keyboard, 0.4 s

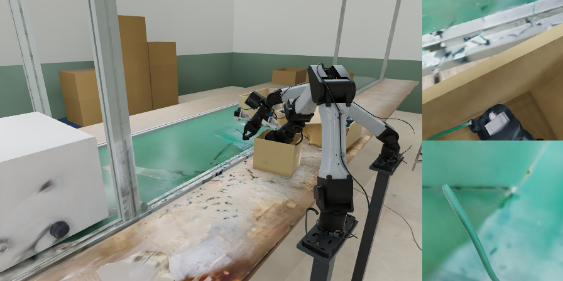R 172 466 1276, -48 86 19, 37 0 93, 34. L 246 437 1069, -43 74 52, 82 7 57, 48. Camera 513, 0 36 93, 100 0 0

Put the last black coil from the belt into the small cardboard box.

R> d3 r21 s12 q1 x12 L> a1 r51 s14 i3 e1 l1 z14
